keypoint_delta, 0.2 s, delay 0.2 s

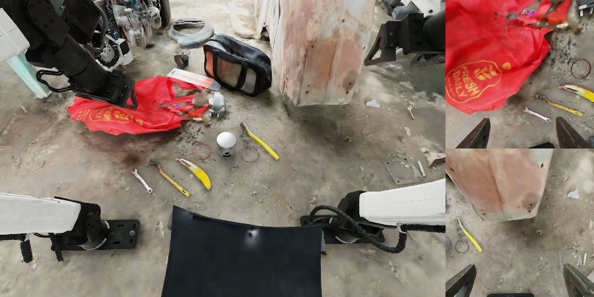R 354 249 375, -1 88 47, 100 1 0, 93. L -247 359 362, 10 95 29, 96 -1 -29, 71. Camera 560, 1 84 54, 100 -1 0

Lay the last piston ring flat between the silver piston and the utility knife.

R500500500495500499504500499 L424419470503483572448482515
